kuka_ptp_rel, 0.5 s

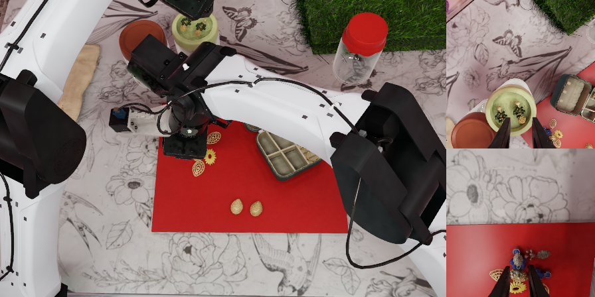R joints 53 136 114 -54 -8 -35, 289 122 47, 2 28 -96, 100 -1 2, 21. L joints -25 130 135 -73 5 13, 466 78 188, 30 -23 -93, -62 -79 0, 24. Camera -1 4 720, 39 6 -92, 2 -100 -6

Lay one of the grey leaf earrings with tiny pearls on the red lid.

R: PTP_REL {A1 0.14, A2 1.82, A3 0.52, A4 0.22, A5 -0.12, A6 0.14}
R: GRIP(20.8)
L: PTP_REL {A1 -0.01, A2 0.00, A3 0.00, A4 0.00, A5 0.02, A6 -0.08}
L: GRIP(23.2)
